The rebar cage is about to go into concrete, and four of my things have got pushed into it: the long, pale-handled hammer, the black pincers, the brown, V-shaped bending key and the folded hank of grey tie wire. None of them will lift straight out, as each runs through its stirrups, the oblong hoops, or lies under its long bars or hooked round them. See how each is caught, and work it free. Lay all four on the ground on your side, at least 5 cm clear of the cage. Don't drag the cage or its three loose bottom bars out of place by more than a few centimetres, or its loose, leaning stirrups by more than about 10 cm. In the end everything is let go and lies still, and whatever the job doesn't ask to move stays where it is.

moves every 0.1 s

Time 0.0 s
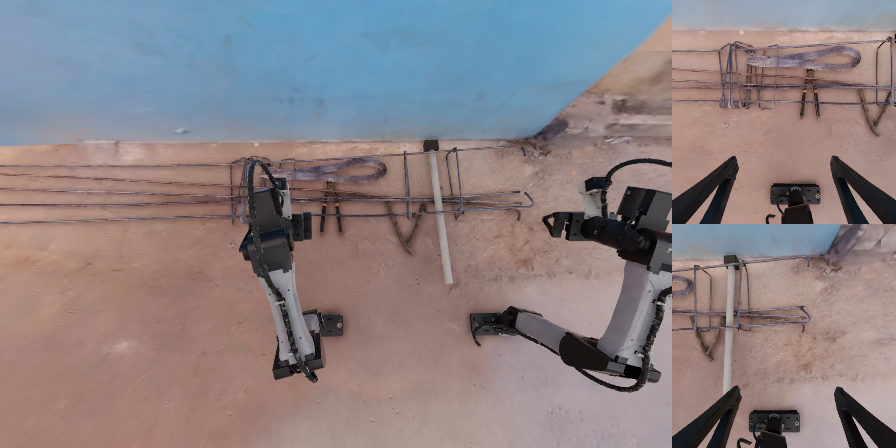C576 R642692303498588548600503499093 L462691300498589545600500504093

R488508498500497500460
R477516495499494500460
R457528491499489499467
R446533489500487499488
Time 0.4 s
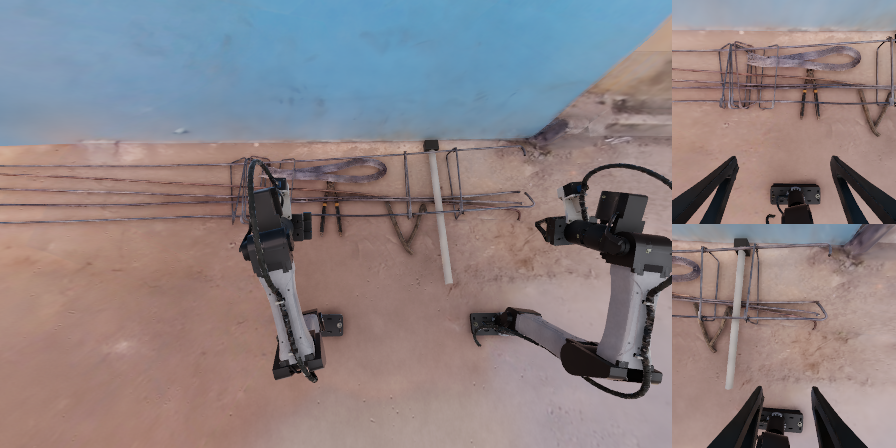C576 R632700301493590544599503510046 L462691300498589545600500504093

R439537489501486499493
R440538492502487499500
R440539494502488499500
R439539496502489500500
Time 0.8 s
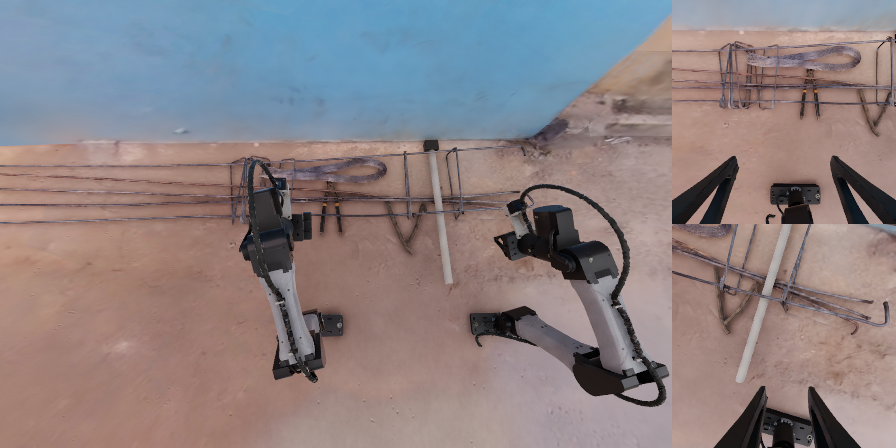C576 R610715294485592537595503532042 L462691300498589545600500504093

R438538497503489500500
R437538497503489501500
R436540498502489501500
R435542498502489501500
